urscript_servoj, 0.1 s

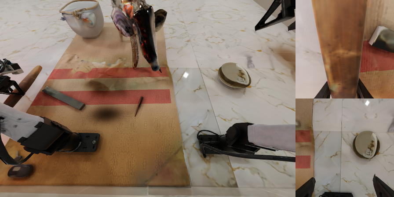R joints -13 78 99 -85 -6 -12, 274 -346 316, 45 1 -89, 2 -100 0, 92. L joints 58 119 92 -65 1 62, 205 630 62, -1 -4 -100, -6 -100 4, 37. Camera -30 0 454, 48 1 -88, 1 -100 -1
servoj([-0.2218, 1.3640, 1.7290, -1.4889, -0.1031, -0.2133]) # right
rq_move(0) # right
servoj([1.0124, 2.0853, 1.6038, -1.1368, 0.0218, 1.0794]) # left
rq_move(151) # left

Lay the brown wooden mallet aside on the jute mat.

servoj([1.0407, 2.1628, 1.6550, -1.0937, 0.0082, 1.0526]) # left
rq_move(255) # left
